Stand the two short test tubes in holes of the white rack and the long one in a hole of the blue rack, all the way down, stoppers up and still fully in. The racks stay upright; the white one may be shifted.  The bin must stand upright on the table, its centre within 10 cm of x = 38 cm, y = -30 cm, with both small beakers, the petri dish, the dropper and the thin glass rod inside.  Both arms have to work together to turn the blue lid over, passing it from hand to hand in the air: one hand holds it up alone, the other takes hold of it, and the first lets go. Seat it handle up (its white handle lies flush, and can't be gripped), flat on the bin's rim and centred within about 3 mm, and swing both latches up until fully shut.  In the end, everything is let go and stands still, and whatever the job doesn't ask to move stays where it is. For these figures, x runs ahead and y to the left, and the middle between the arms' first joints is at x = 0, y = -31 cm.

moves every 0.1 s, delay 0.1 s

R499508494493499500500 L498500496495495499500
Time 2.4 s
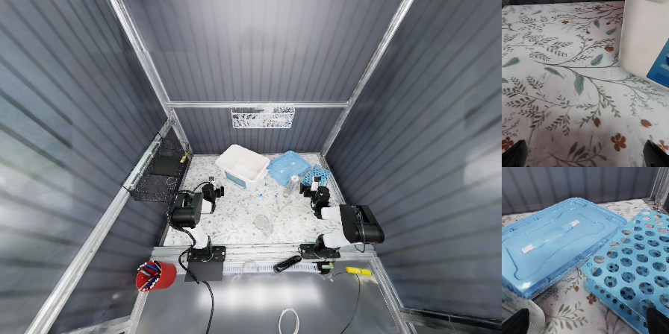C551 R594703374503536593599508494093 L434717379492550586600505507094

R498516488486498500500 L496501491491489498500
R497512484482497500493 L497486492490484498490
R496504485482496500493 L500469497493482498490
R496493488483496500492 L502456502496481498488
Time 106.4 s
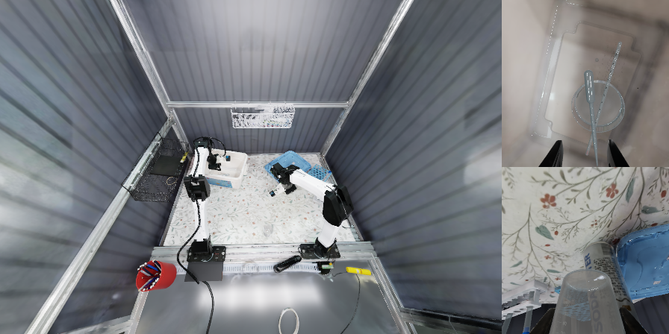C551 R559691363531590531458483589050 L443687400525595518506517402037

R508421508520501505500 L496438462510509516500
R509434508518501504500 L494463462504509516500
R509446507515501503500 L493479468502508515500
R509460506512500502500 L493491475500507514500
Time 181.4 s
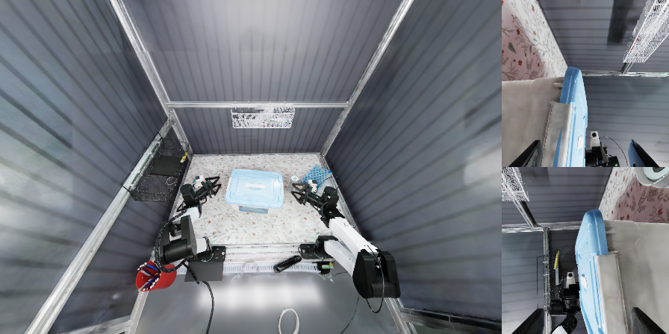C551 R557677351426518565513598487069 L452676364569507572504400506069

hold
hold
hold
hold
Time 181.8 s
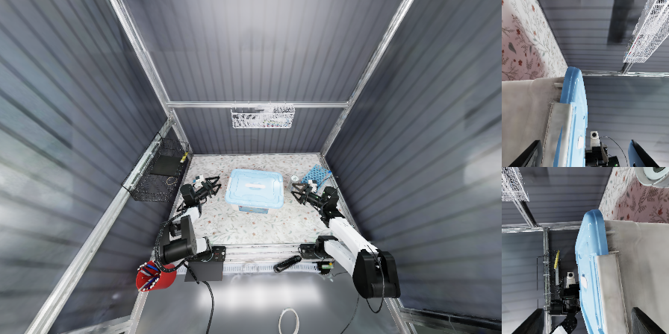C551 R557676351426518565513598487069 L452676364569507572504400506069

hold
hold
hold
hold
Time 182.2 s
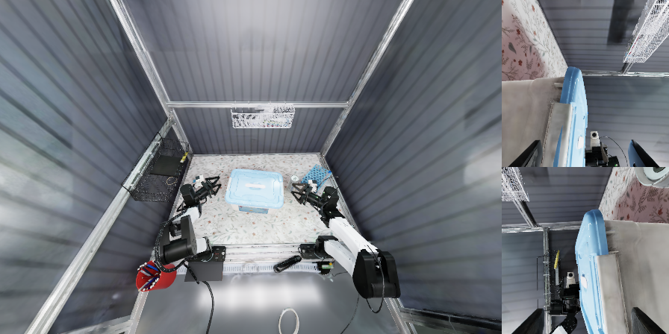C551 R557676351426518565513598487069 L452676364569507572504400506069

hold
hold
hold
hold
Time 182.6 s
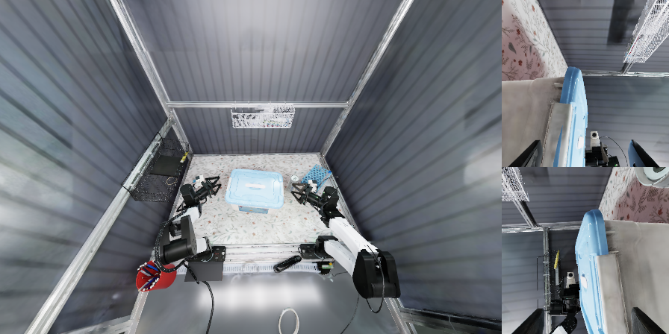C551 R557676351426518565513598487069 L452676364569507572504400506069

done
